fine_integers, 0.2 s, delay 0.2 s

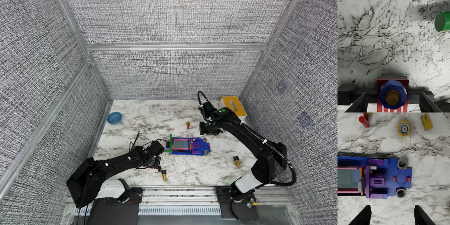R 302 -166 181, 26 0 -96, 0 -100 0, 53. L 175 158 41, 26 -5 -97, -19 -98 0, 61. Camera -138 52 897, 64 0 -77, 0 -100 -1
30161,-16574,18124,-31126,64,-4162,5296,17524,15837,4134,30791,-2933,4073,6081

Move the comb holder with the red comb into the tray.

30169,-16583,18133,-31125,70,-4182,5328,18162,15905,2004,30885,-3009,4067,6156
